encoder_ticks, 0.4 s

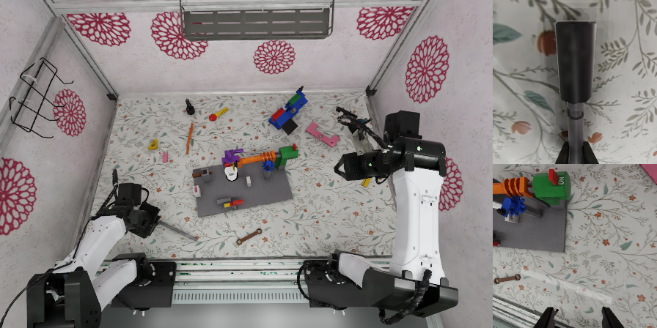R joints -12 75 84 -83 -21 -20, 253 -294 270, 34 30 -89, 24 -94 -23, 32. L joints 4 64 22 -38 6 -62, 173 296 16, 19 -10 -98, 88 -42 22, 9. Camera -42 -35 905, 44 1 -90, -1 -100 -2
1911,2899,3006,1104,1805,1822,32,2088,2777,2301,1620,2117,1339,9

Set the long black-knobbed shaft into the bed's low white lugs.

1911,2899,3006,1104,1805,1822,33,2092,2775,2300,1629,2125,1347,0
